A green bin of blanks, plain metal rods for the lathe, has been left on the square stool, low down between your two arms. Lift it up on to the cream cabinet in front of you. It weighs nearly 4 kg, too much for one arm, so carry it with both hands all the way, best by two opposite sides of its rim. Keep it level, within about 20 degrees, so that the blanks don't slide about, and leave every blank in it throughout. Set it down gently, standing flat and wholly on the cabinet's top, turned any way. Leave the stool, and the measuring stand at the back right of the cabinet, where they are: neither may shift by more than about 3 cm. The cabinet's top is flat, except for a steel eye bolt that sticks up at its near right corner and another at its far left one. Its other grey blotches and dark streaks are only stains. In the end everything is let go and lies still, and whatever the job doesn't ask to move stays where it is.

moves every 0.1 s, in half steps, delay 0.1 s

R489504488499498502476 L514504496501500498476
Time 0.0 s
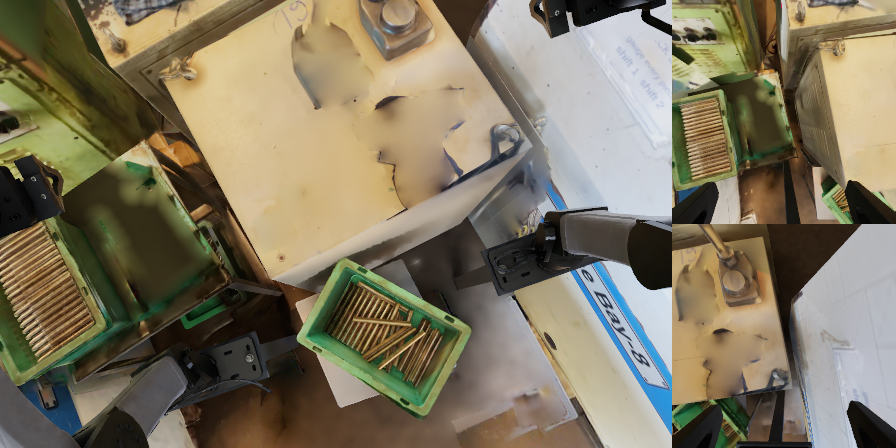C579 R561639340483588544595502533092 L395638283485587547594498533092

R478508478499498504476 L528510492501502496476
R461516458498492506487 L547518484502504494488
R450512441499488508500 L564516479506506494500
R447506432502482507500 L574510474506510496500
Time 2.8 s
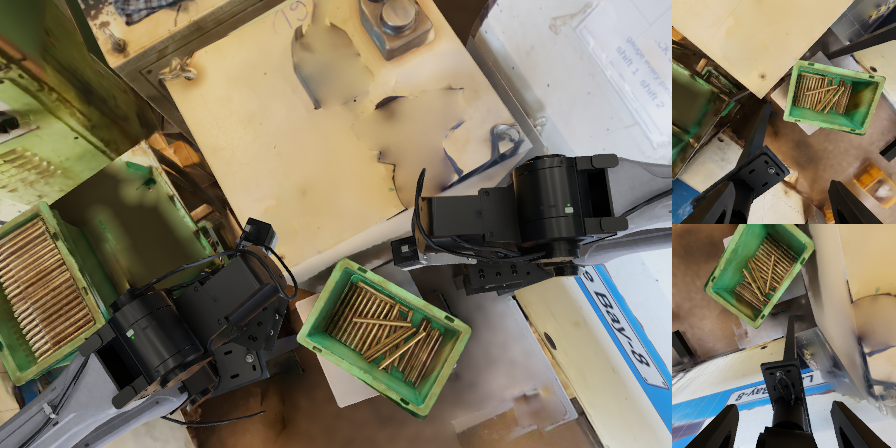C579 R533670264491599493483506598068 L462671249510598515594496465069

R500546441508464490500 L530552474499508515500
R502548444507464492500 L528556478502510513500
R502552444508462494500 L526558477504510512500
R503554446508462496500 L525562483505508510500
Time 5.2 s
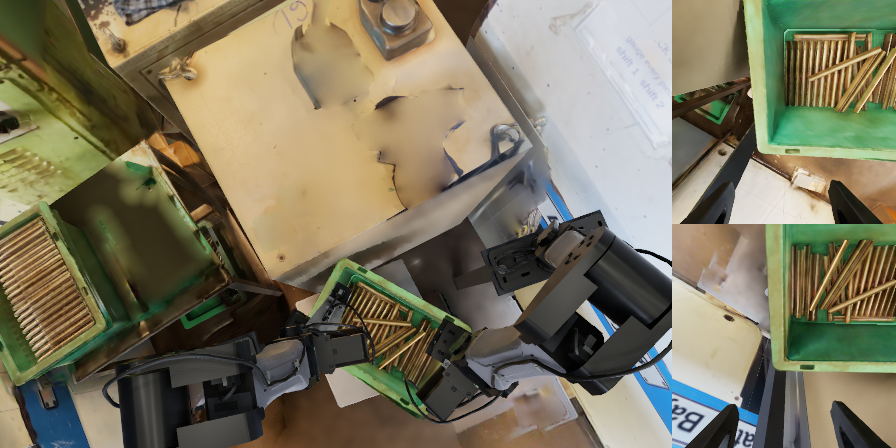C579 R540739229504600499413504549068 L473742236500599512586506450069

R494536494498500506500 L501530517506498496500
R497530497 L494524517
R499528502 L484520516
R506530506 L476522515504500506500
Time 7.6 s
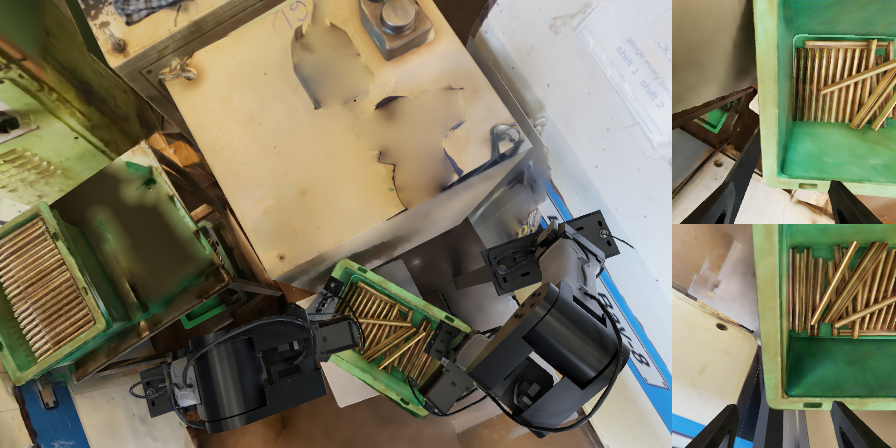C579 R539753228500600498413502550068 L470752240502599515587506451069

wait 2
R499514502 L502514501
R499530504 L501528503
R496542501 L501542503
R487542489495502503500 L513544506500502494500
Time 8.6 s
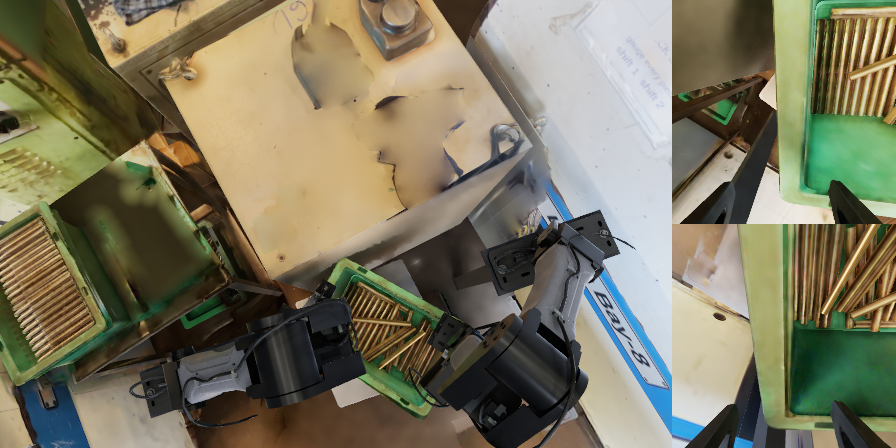C579 R543763232505600503413503550068 L463762239494599513586511450069

R478526470489500509500 L539528515504500482500
R478516470489502509500 L539518515503500484500
R480514470489502507500 L537516514503500484500
R482514471489500507500 L532516513502498486500
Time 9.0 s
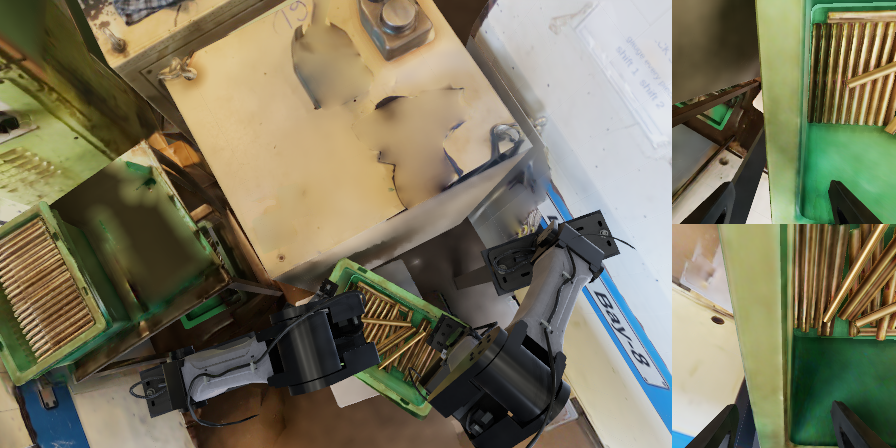C579 R543767231504600502413502550068 L465766240497599514586509450069

R485518474492500506500 L526520511504498489500
R489518475492500506500 L526520511504498489500
R487518475492500506500 L527520513502500488500
R485512476492502506460 L529512514504500489460
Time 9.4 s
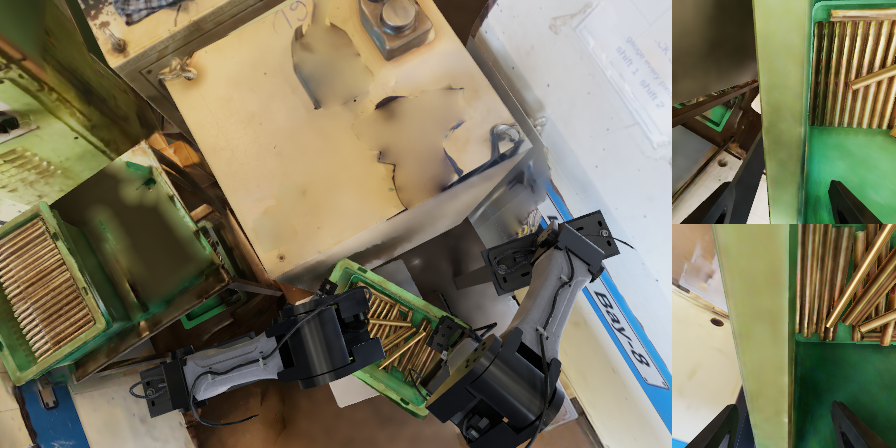C579 R543769231504600502413502550068 L465769240497599514586509450069

R483506475490502505460 L530508512504498489460
R482502477490502505460 L530504510504500489460
R484502478492500506470 L518502510504498493471
R485502480492500504481 L508502513506498496481
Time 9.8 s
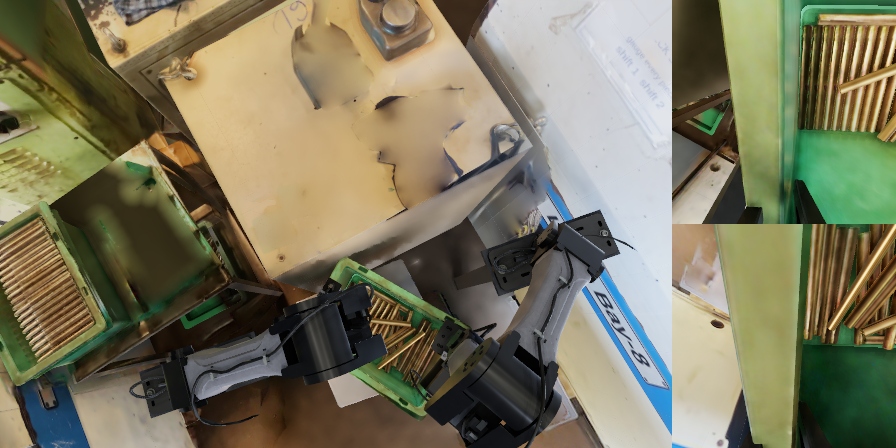C579 R543770230503600501414502550018 L467770240501599512586505449019

R483502482492500504483 L508502513507498498483
R485502482492500504483 L508502513507498498483
R489502484492498504483 L508502513505498497483
R488502485494498504490 L508502513505498497490
R488500485494498504490 L506502513505498497490
R488500485494498504490 L508502513505498497490
R488500485494498504490 L508502513505496497490
R488502485494498504490 L508502513505496497490
R488500485495498503490 L506502513505496497490
R488500485495498503490 L506502513505498497490
R489502484495498503490 L508502513505498497490
R488502485494498504490 L508502513505498497490
R488500485494498504490 L508502513505496497490
R488502485495498503490 L508502513505496497490
R488500485495498503490 L506502513505496497490
R488500485494498504490 L506502513505498497490
R492490487495498503490 L510492509505498497490
R496480488 L511480506506498496490
R495464475492500504490 L523464508511498493490
R493446464489500507490 L533450509514498490490
R497430451487500506490 L542434501514496490490
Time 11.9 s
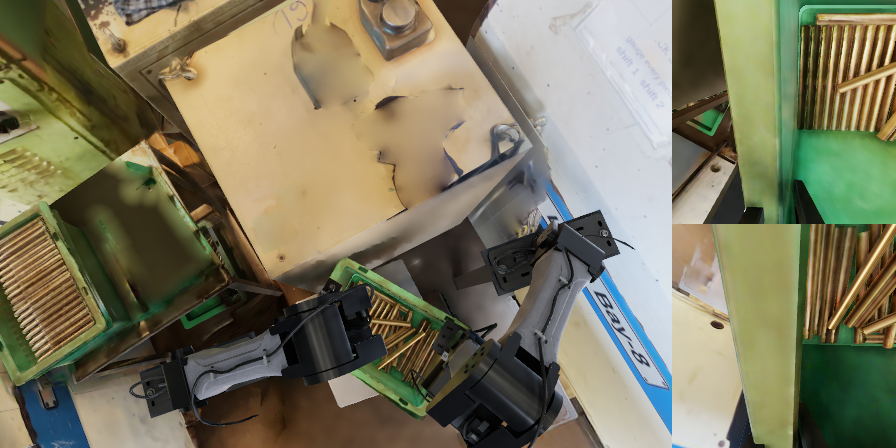C579 R543770230503600502414501551017 L467770239502599513585505448018

R502414435485500506490 L552422496512496489490
R511404430484500503490 L562416491513496487490
R517402430484500503490 L569414489511496485490
R512396430484500503490 L568408491511494485490
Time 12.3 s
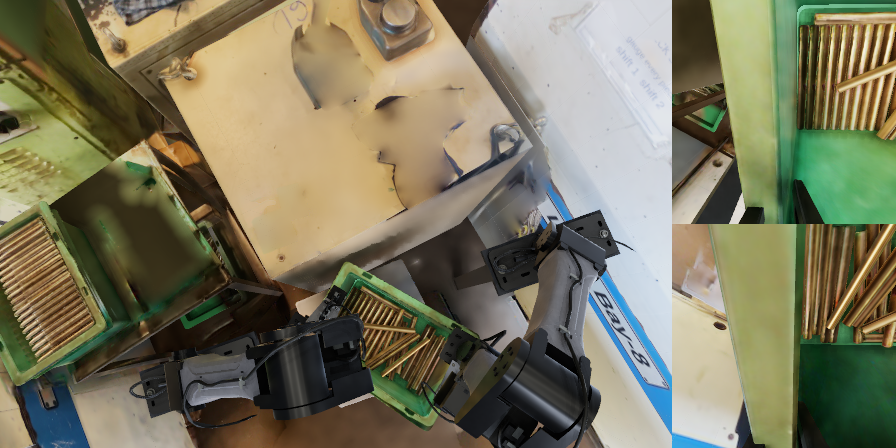C579 R546763226501600502414500551017 L470762235501599513585506448018

R510388432482500503490 L568400493511494485490
R502374442482498503490 L560386503511494485490
R494362449482498504490 L558374511512494483490
R489350456482498504490 L556362516513494481490
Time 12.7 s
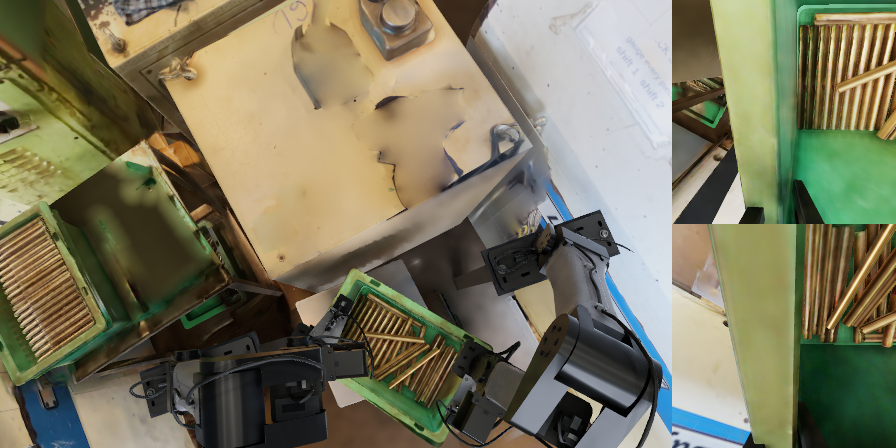C579 R549751222501600502415500552017 L474750231501599513585506447018

R487344458482496504490 L555356518513494481490
R485342457481496506490 L555350518513494481490
R483338455479496506490 L557344519513494481490
R482334452479496506490 L554338520513496479490
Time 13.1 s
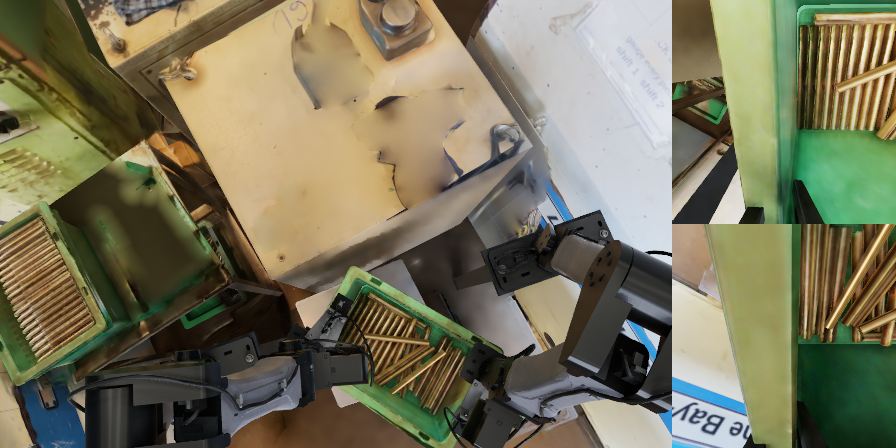C579 R550734222501600502415500552016 L474734231502599513585505448018

R482366452479496506490 L556372521511496478490
R482362452477496507490 L556366521511496478490
R485352457477494507490 L554356520511494478490
R482366454475494506490 L556370521512496477490
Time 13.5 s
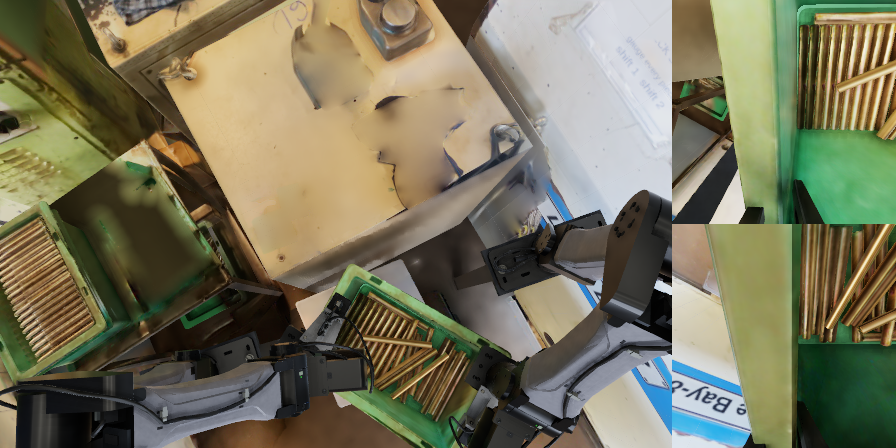C579 R550722221501600502415499552016 L474721231501599513585506447018

R483348456475494506490 L554356520513496475490
R485340461475494506490 L550346521513496475490
R484358459474494508490 L552364521513496475490
R487344464472494510490 L550350521513494473490
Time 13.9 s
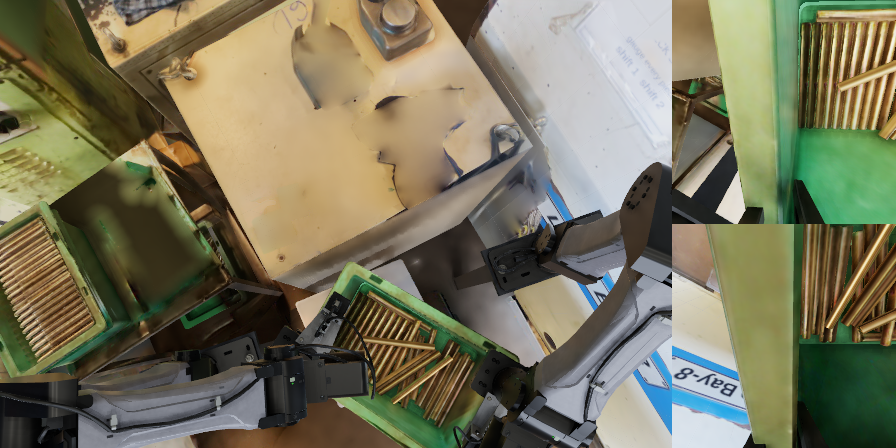C579 R550709221501600503415499553016 L474708231500599513585507447018

R489338471474494508490 L545342523513494473490
R487358468472494510490 L547362524514494471490
R488346473472494510490 L542350525513494468490
R490346486472494510490 L536350531513494468490
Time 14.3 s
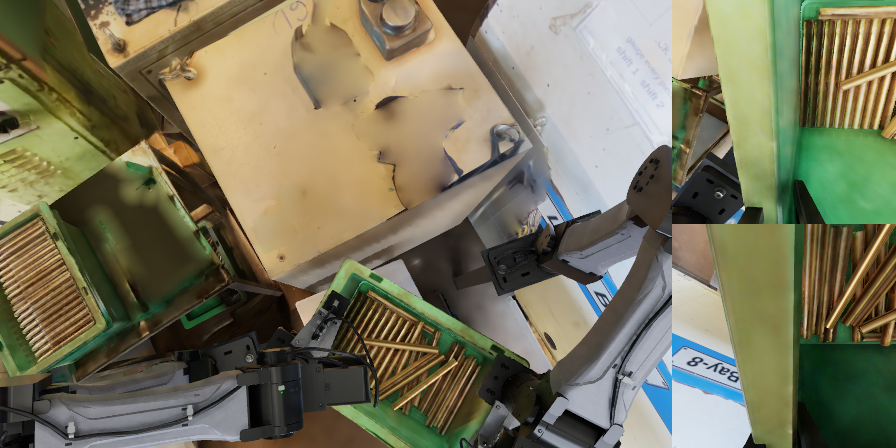C579 R550697221501600504415499553016 L474696231498599512584508447019

R487364481472494510490 L541366530513494466490
R489358490471492511490 L536360533513494466490
R485364508473492510490 L527366545515492467490
R479358520473492512490 L521358557517492468490
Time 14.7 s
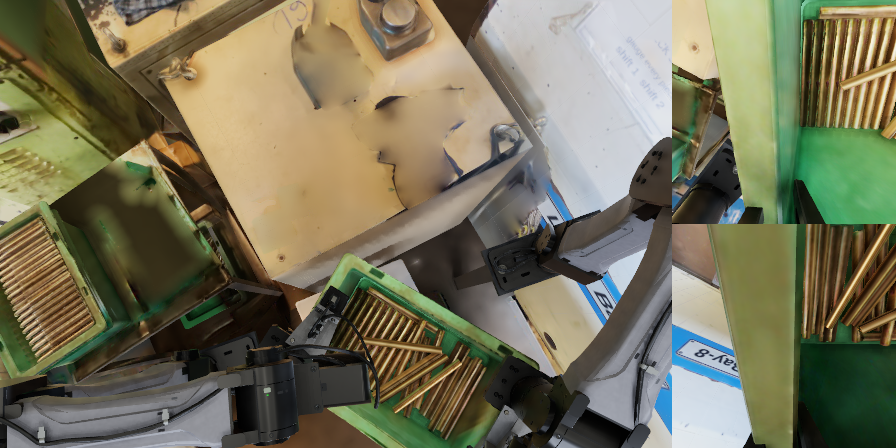C579 R550686221502600504415499553016 L474685232498599512584508446019

R472372541473492512490 L515368576518492466490
R468392559475490513490 L508384591521490467490
R468416572477490511490 L509406602523490468490
R468430572479490514490 L509418606525492468490
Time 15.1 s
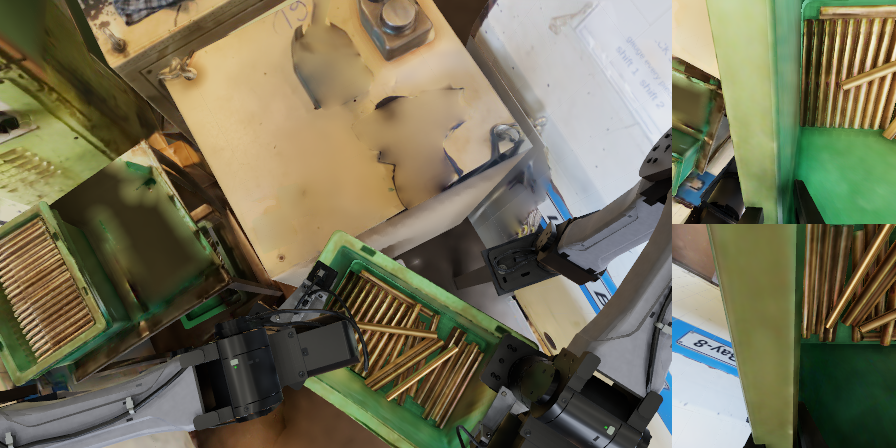C579 R546676230502600504415500553016 L470676240498599511584508447019

R468442572480488515490 L510424609527492469490
R467452569482488517490 L512428609529494470490
R469458570484488518490 L512430611530494472490
R470462570486490518490 L514430616532496473490
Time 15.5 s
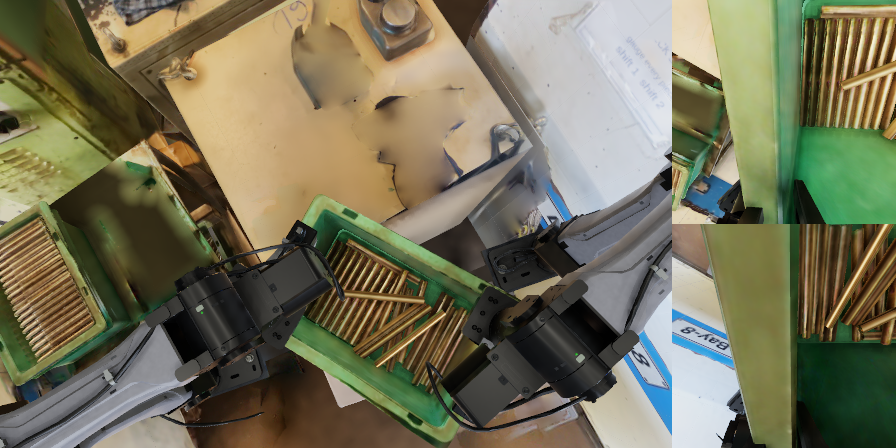C579 R541673243503600503415501552016 L465674252499599511586506449019

R472462573487490519490 L517428621536496474490
R473462575489490520490 L517428626538496475490
R472462577492490518490 L519424628540496475490
R472464577494490519490 L516422630542496476490
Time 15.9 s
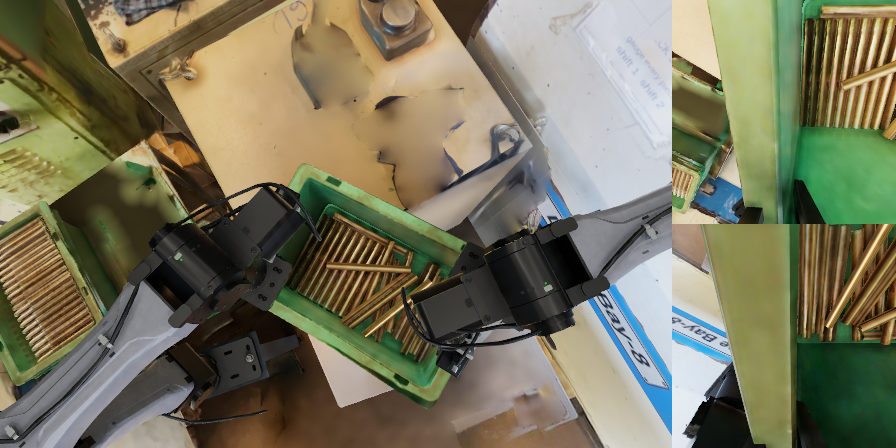C579 R537672256503600502413502550016 L460674263499600509587506451019

R471464577496492520490 L514420631544498476490
R469464576496492520490 L512418630545498479490
R467464573498492520490 L507414631545498479490
R461462573498492520490 L504410630546498482490
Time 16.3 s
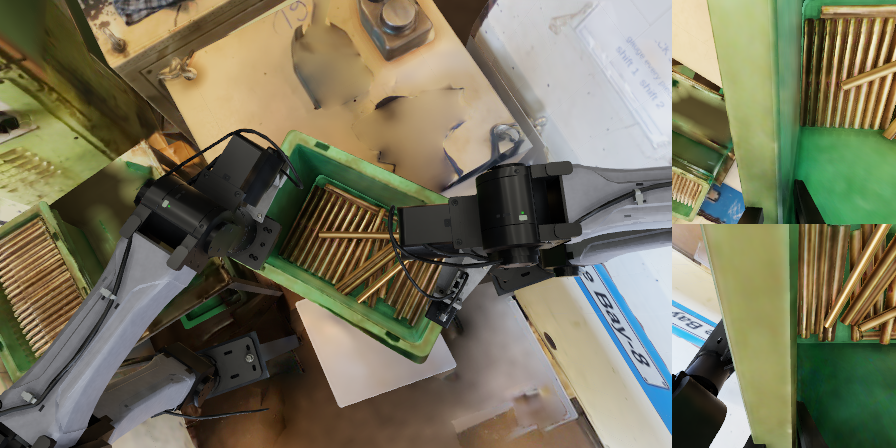C579 R534673271503600502412501548016 L457674275499600509588505453019

R461458573499494521490 L501406631548498482490
R470454547500494519490 L511404607548500482490
R471450549502494520490 L512400609549500480490
R473448556503494518490 L509396614548498482490
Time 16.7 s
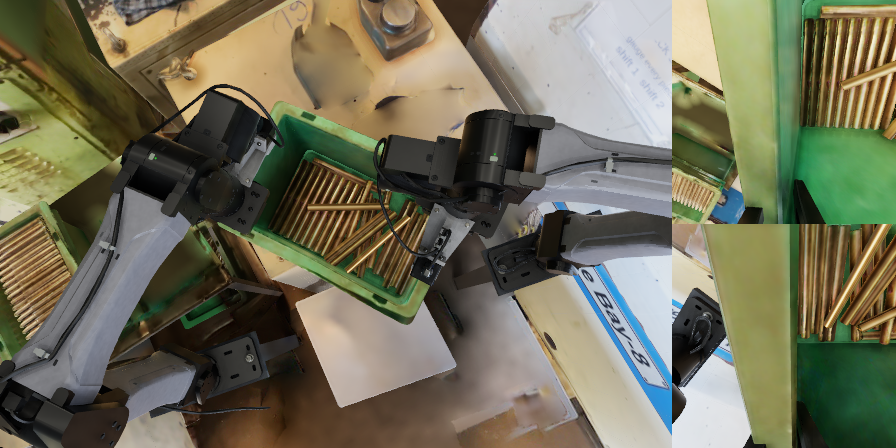C579 R529674282502600503411501547016 L453675286498600510589506455019

R477448543500494519490 L513398601548500482490
R473448550504494518490 L510396609550500483490
R470446558504494518490 L505392613552498483490
R475446542503496518490 L511392601549498485490
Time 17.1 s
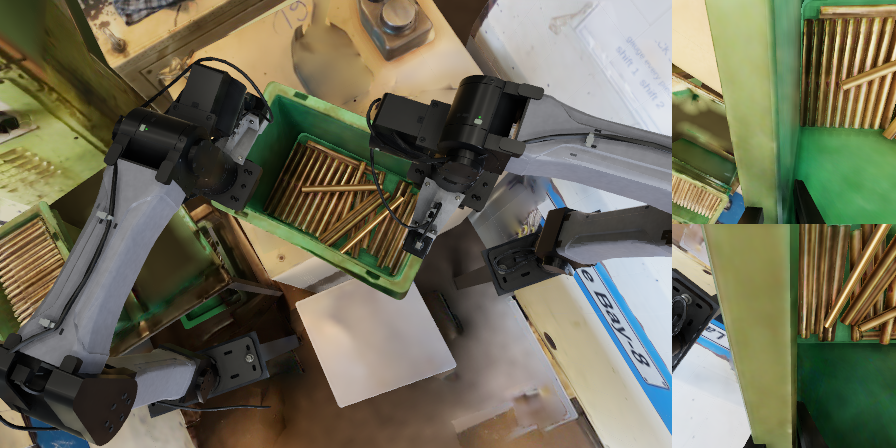C579 R527673291502600502411501545016 L450675294499600510589506455019

R474446553506496519490 L508388610551500485490
R481446532506496519490 L512388592551498485490
R479442544506496519490 L509386602551498485490
R482442530506496519490 L513388589551500485490
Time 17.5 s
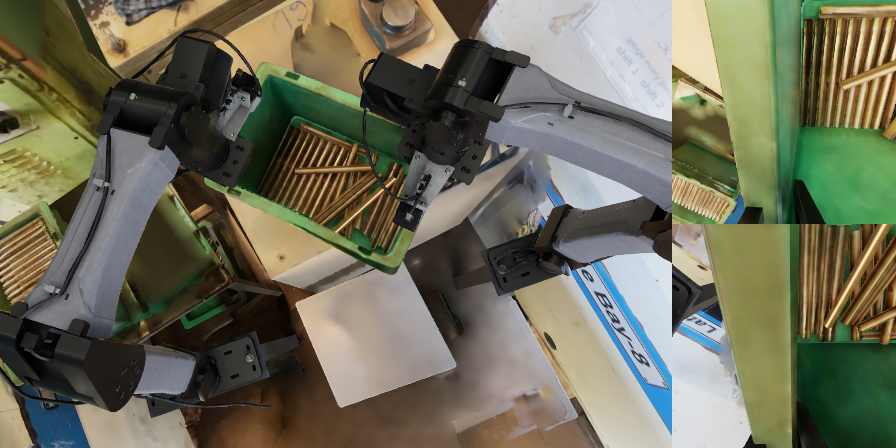C579 R524674299502600502411501545016 L447674301498600510590506456019

R477440545507496517490 L509384602551500485490
R481440532507496517490 L512384590553500486490
R478438548507496517490 L508380604553500486490
R486438531509498518490 L512380590553500486490
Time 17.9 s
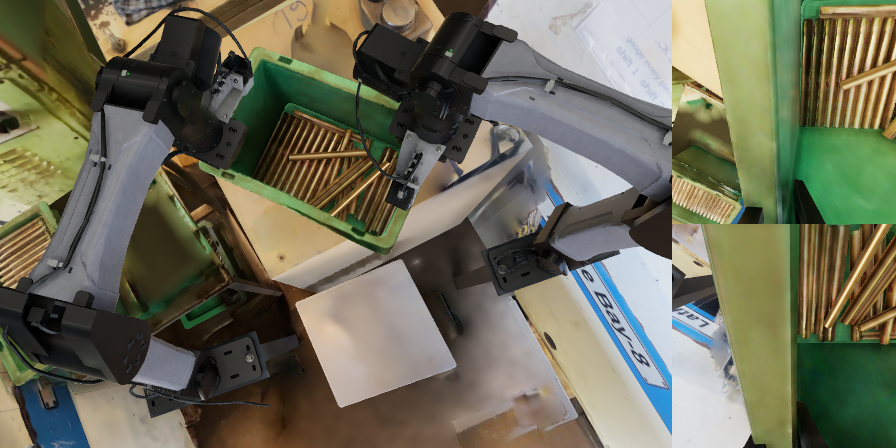C579 R521673306502600502410501544016 L445674307498600510590506457019

R491438516507498517490 L518382580553500486490
R486436529509498518490 L513378589553500486490
R491436522507498517490 L514378580553500486490
R491436516507498517490 L517380575553500486490
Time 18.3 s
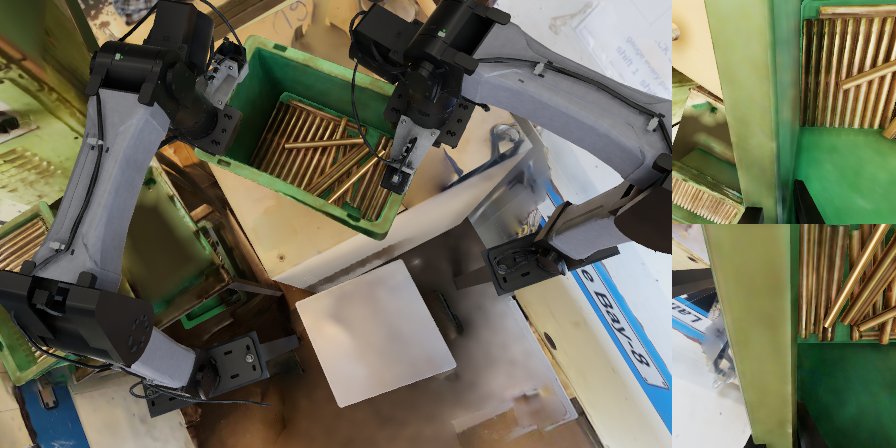C579 R519673311501600503410500543016 L443674312498600510590506457019

R487434532510498516490 L512376590555502487490
R491432522508500515490 L514374585554500488490
R492434516508500515490 L518376580554502488490
R487432532511498516490 L512372592556502489490
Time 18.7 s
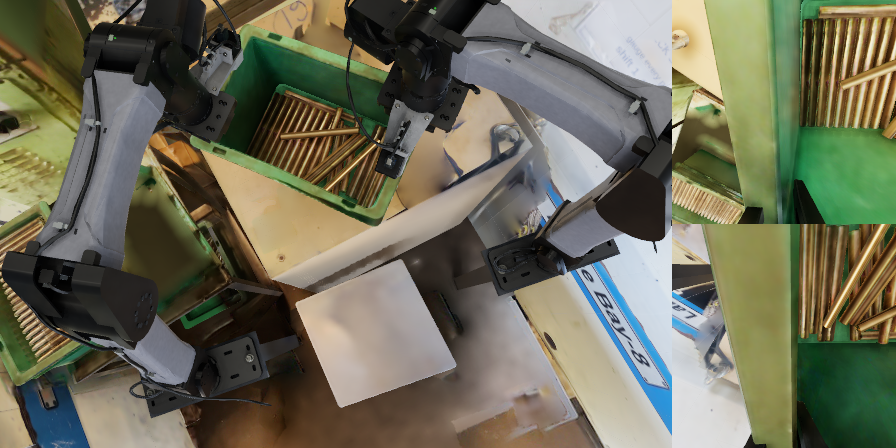C579 R518673316501600503410500543016 L441674317498600509590506458019

R492432523510500516490 L513372582554502488490
R493432515510498516490 L515372575554502488490
R488430530512498515490 L509370587556500489490
R493428521510500516490 L512370578554500488490
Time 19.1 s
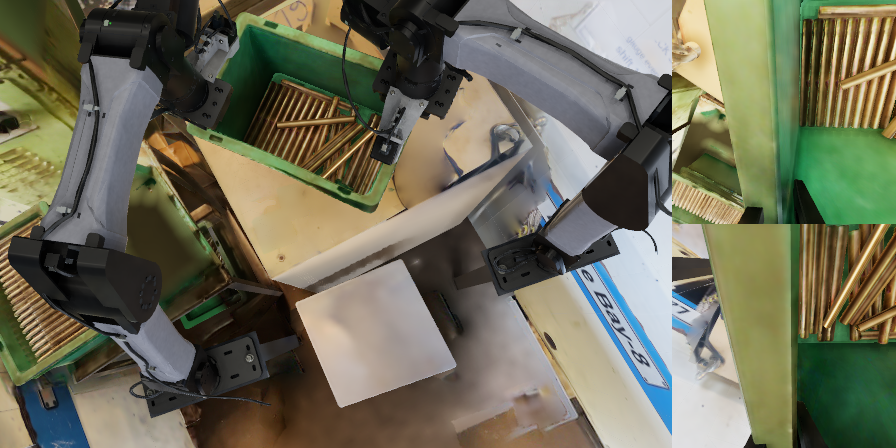C579 R516673320500600503410499543016 L440674321498599510590506458019

R493430515510498516490 L516370573554502488490
R490428530512498515490 L509368587556500489490
R494426519510500514490 L512368578556502489490
R496428513510498514490 L514368572556502489490
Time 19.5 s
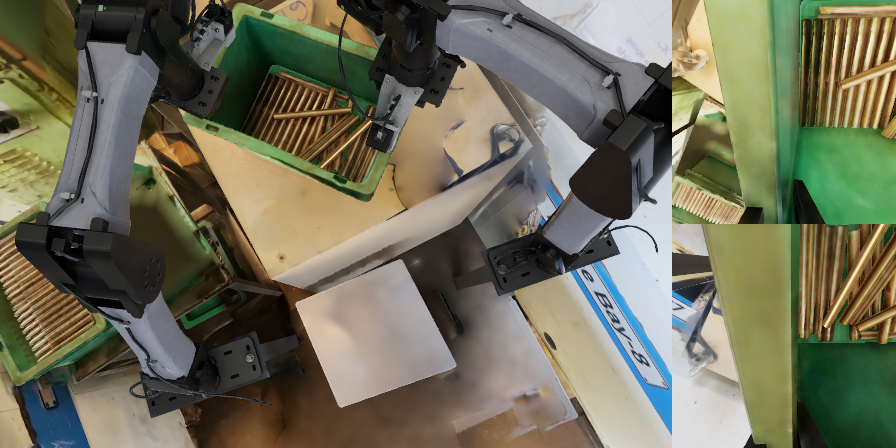C579 R514673325500600503410499543016 L438674326498600509590505458019

R501430503512500515490 L519370559558500490490
R505428491508500513490 L524368550556502491490
R506428489508500513490 L524368550554502490490
R498430514510500514490 L514370574556502491490
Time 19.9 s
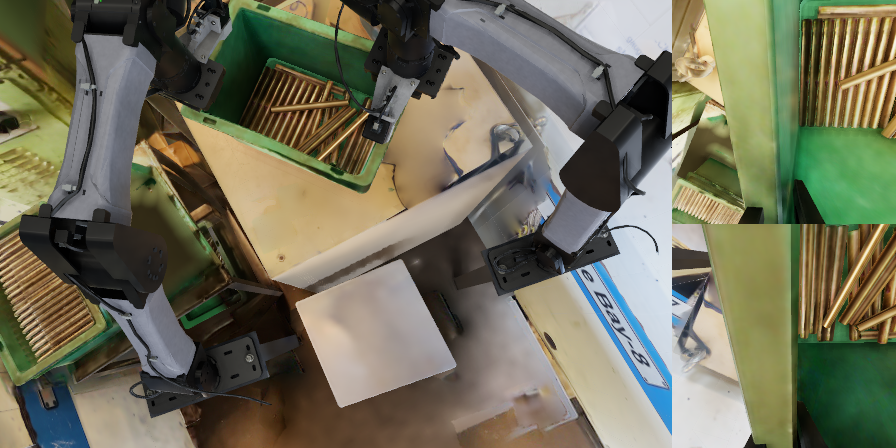C579 R514673327500600504409498542016 L437674328499599510591506458018

R497434516508500513490 L514374572554502490490
R488450536508500513490 L505390594553502492490
R484484535505500510490 L503424594549502493490
R482510528501500509490 L502450589544502494490
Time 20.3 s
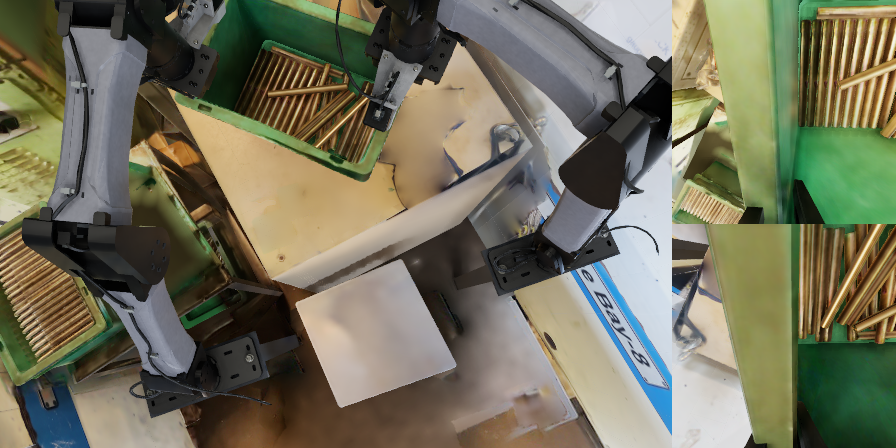C579 R513667332498600509409494542015 L437668332499599516591508459018

R483524513499500510490 L507462576542502493490
R484526503499502510490 L509464568544502494490
R488526498499502508490 L511468563540502494490
R489520496497500508490 L511468556537502495490
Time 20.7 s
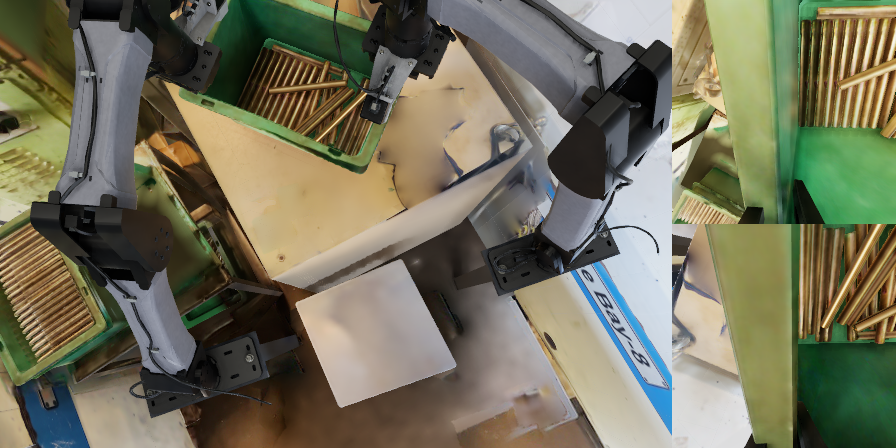C579 R513673335499600507409496542015 L436675335500599514591506458018

R486514498499502508490 L505460550534502499490
R488516498500502506490 L503468547530500499490
R491524495497502503490 L505482542525500500490
R494528492495502503490 L506494534519500500490
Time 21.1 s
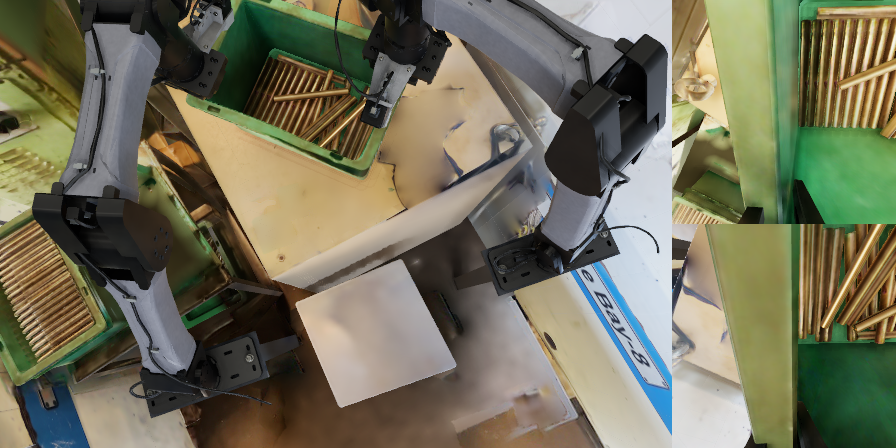C579 R513678335500600505409498542015 L436680335501599511591504458018

R497528489494502500490 L508500528517502499490
R500518487 L511488529519502500490
R502510488 L512484527517502499490
R502512486498502499490 L511490523515502501490
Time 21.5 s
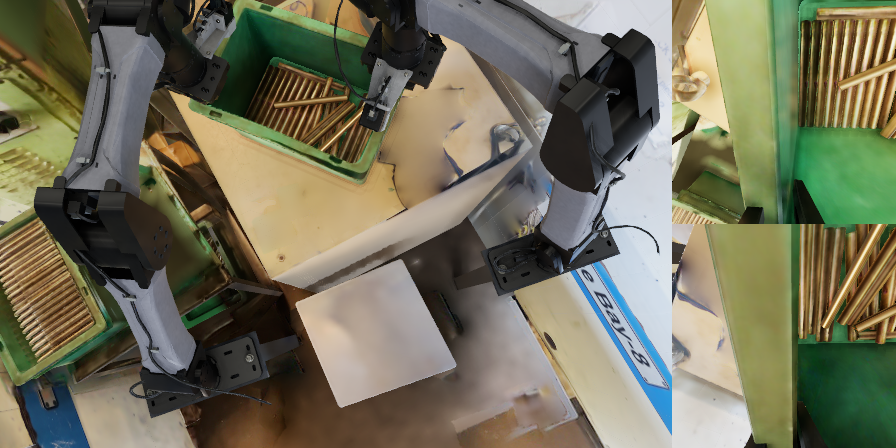C579 R512682334500600502409500542015 L436684334501600509591503458018

R505516485497502497490 L510496520513502500490
R504518482 L511502516510502501490
R506520483495502496490 L510508514510502501490
R506524481495502496490 L511512512508502501490
R506526481495502496490 L511518510506502500490
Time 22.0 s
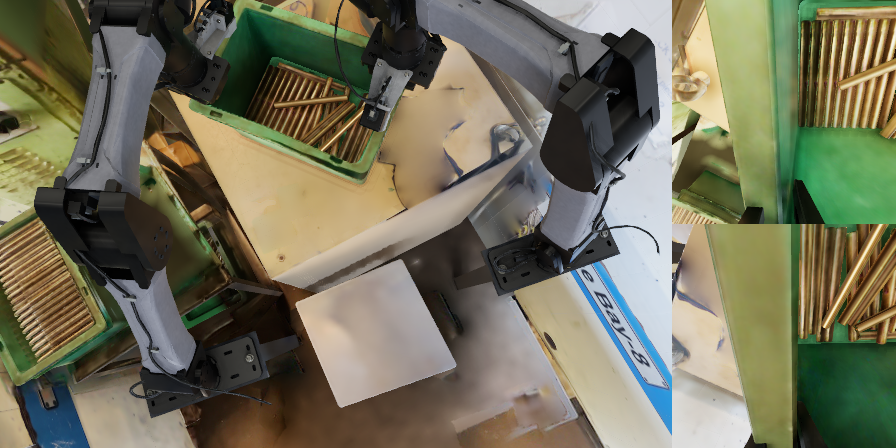C579 R512683335500600502409500542015 L436684334501600509591503458018

R505528478494502494490 L510522508504502501490
R505526478493502496490 L510522509
R505524478493502496490 L508522509
R505524478493502496490 L508522509
